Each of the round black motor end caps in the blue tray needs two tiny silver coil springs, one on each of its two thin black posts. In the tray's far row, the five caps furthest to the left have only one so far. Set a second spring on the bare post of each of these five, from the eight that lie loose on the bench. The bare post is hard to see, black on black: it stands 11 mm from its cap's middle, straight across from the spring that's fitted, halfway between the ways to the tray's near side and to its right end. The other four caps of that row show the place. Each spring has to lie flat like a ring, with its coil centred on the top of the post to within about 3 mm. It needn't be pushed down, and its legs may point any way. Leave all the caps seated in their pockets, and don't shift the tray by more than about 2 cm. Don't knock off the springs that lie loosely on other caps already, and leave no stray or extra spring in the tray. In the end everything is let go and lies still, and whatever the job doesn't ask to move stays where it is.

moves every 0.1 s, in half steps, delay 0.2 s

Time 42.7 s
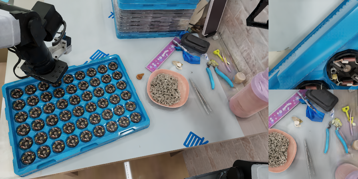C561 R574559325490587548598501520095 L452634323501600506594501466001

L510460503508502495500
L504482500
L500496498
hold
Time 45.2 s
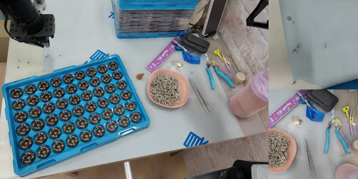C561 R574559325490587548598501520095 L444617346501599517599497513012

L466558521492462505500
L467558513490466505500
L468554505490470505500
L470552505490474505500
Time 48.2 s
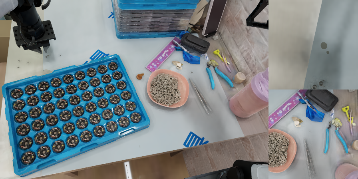C561 R574559325490587548598501520095 L437631351494599509591502540012

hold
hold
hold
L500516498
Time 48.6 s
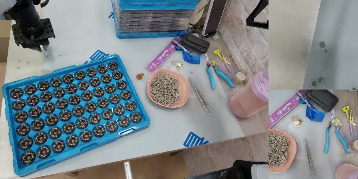C561 R574559325490587548598501520095 L437630351494599510591501540012

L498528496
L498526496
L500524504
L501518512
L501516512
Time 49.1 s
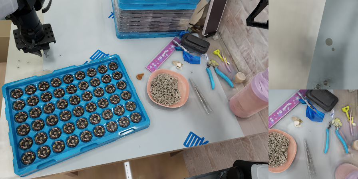C561 R574559325490587548598501520095 L437634349494599508591503540012

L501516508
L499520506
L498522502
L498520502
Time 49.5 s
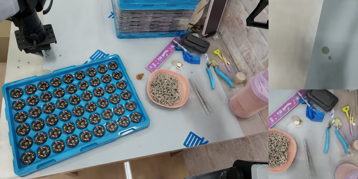C561 R574559325490587548598501520095 L437635350494599510591502540012

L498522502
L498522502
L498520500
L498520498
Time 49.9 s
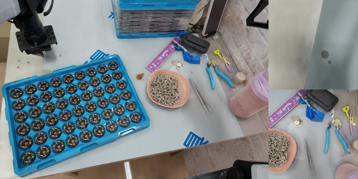C561 R574559325490587548598501520095 L437636351494599511591501540012

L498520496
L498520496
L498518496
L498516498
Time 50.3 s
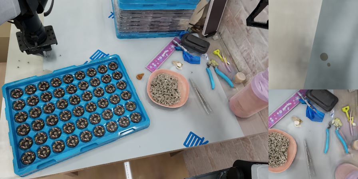C561 R574559325490587548598501520095 L437637351494599511591501540012

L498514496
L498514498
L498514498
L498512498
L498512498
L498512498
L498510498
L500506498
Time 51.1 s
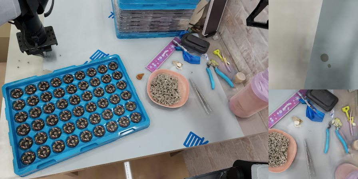C561 R574559325490587548598501520095 L437637351494599511591501540012

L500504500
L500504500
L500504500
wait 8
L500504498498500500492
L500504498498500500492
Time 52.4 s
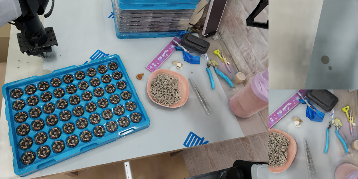C561 R574559325490587548598501520095 L437638351494599511592501540012

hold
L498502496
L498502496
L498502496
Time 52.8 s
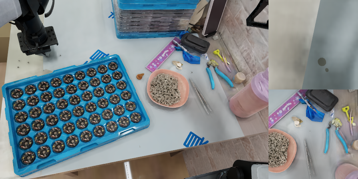C561 R574559325490587548598501520095 L438638352495599511592500540002

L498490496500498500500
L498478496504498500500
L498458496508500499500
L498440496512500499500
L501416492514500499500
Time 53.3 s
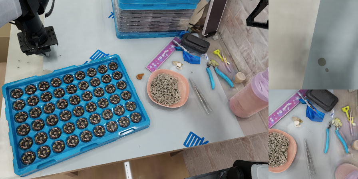C561 R574559325490587548598501520095 L438638352495599512592500540002

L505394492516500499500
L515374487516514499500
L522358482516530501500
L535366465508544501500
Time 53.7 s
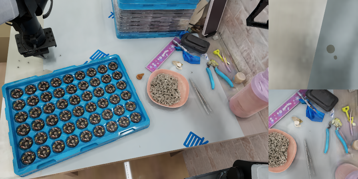C561 R574559325490587548598501520095 L437636349494599511592501540002

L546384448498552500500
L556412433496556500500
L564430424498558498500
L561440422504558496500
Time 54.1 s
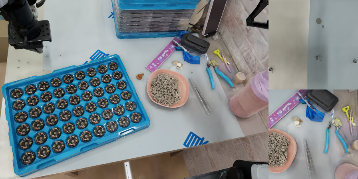C561 R574559325490587548598501520095 L439625345495599510597502524002

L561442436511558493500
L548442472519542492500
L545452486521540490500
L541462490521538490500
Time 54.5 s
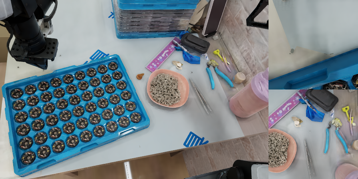C561 R574559325490587548598501520095 L446625330496600502600504497002

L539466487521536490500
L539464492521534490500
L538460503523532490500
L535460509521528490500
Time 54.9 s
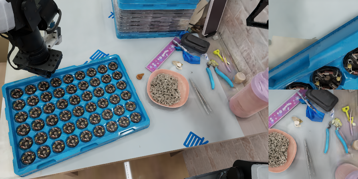C561 R574559325490587548598501520095 L449628325498600502598502480002

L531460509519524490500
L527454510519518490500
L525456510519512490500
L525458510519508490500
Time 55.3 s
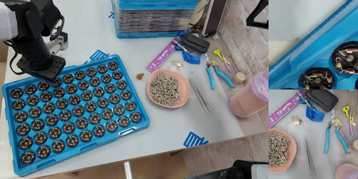C561 R574559325490587548598501520095 L450630323499600503595502469002

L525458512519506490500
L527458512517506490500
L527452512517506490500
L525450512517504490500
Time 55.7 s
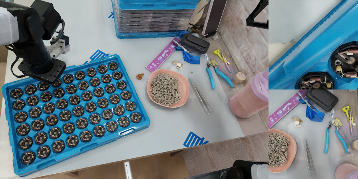C561 R574559325490587548598501520095 L450633323500600503594501467002

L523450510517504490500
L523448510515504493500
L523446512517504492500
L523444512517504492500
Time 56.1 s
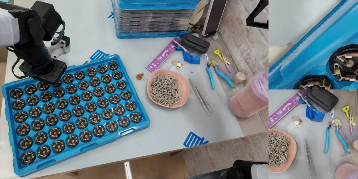C561 R574559325490587548598501520095 L451633323500600504594501466002

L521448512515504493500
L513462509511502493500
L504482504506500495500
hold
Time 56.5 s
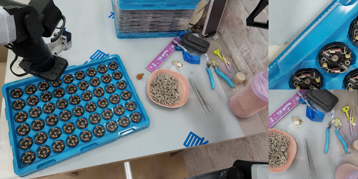C561 R574559325490587548598501520095 L453628324503600509594501465002

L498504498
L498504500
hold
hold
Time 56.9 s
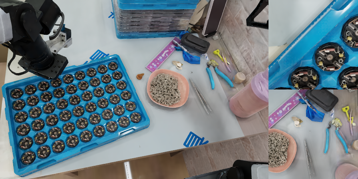C561 R574559325490587548598501520095 L454626324504599511594500465002

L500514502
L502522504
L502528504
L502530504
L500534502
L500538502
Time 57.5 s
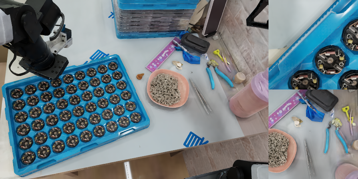C561 R574559325490587548598501520095 L454627325505599512594500465001

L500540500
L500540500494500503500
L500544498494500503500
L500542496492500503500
